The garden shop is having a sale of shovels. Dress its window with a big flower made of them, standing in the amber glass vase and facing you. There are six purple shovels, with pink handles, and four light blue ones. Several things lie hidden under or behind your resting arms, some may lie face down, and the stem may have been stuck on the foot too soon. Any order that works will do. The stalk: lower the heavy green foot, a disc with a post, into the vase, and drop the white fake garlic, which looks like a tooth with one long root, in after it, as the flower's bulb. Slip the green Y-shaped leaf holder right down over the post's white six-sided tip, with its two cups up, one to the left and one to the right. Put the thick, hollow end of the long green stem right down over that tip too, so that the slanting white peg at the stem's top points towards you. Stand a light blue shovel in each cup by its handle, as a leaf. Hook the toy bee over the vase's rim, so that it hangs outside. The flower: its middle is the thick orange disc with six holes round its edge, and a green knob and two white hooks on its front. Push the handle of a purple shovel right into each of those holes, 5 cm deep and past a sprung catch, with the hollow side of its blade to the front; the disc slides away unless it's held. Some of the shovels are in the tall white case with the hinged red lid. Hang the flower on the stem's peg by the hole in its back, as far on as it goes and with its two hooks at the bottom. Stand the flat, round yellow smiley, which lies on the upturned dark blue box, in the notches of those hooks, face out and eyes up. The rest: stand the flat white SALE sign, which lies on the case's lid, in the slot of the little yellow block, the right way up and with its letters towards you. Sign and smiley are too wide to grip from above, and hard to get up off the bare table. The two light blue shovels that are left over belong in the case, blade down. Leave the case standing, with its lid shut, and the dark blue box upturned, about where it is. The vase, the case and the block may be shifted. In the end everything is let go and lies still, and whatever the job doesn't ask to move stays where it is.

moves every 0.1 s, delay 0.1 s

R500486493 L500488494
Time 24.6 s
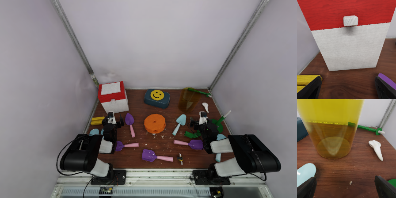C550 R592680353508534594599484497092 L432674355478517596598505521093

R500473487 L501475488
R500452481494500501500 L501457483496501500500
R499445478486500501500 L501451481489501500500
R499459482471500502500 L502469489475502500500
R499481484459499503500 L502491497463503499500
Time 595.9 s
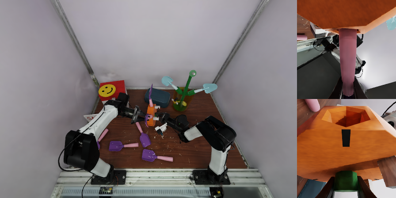C550 R515672352418504558481404479032 L501643328594529484531438572018

L501498500
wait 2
R497497497500498501490 L501505502502499501490
R494493495501497501490 L500512504503498503490
R493491494502496502490 L501516506503498504490
R494490494502496502490 L501520509502498505490
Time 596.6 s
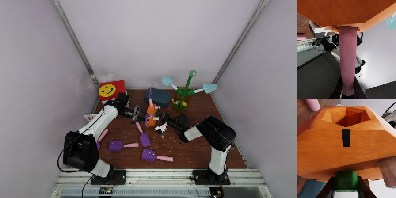C550 R515672353418504558481404479032 L501643328595528485530438572018

R494491495502496502490 L501523511502498505490
R494490495502496502490 L502526513501498506490
R493490494502495502490 L502530514501498506490
R493490494502495502490 L503532516501498506490
R493490494502495502490 L502529513501498506490
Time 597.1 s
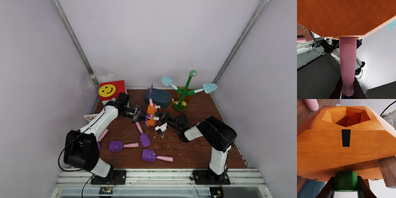C550 R515672353419504558481404480032 L502644330595528486530437572018

R491486492503494503490 L501530514501498507490
R489484490504493504490 L501531514501498507490
R489482490505493504490 L501532515501498507490
R488480489505492504490 L501532515501497508490
R487479488505492505490 L500532514501497508490
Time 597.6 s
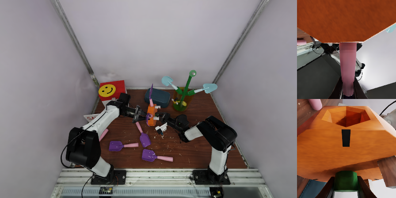C550 R516673353419506559480404481032 L502646331595528486530437572018

R486478487506491505490 L500531514501497508490
R487480487505491505490 L499530512501497508490
R487480488505491505490 L499529512501497508490
R487480488505492505490 L498527510501497507490
R487480488505492505490 L498527510502497507490
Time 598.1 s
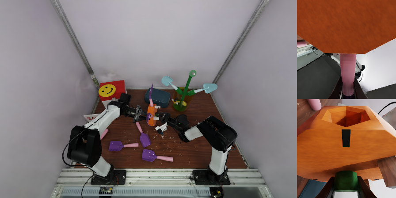C550 R516672353419506558480404481032 L503648333595529486530438572018

R487480488505492504490 L498527510502497507490
R488481489505492504490 L498525510501498507490
R491484492505494503490 L498522509501498507490
R491483492505494504490 L498520508501498507490
R491481493506494504490 L498518507502498506490
